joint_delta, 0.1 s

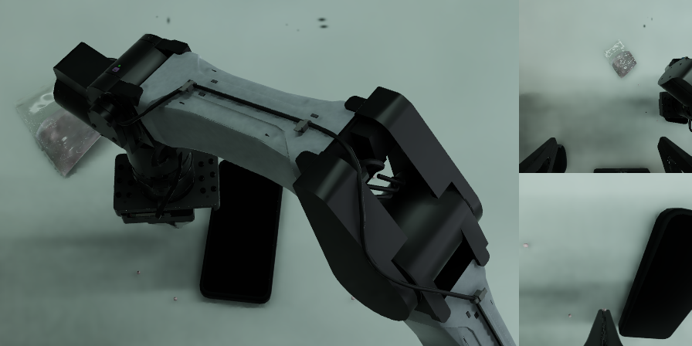R joints 48 127 103 -68 0 48, 278 86 45, -3 -2 -100, 0 -100 2, 2. L joints 13 76 97 -85 5 12, 267 273 306, 45 1 -89, -1 -100 -2, 95. Camera -83 17 823, 47 -3 -88, -6 -100 0

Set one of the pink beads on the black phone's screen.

R467407406511499466498
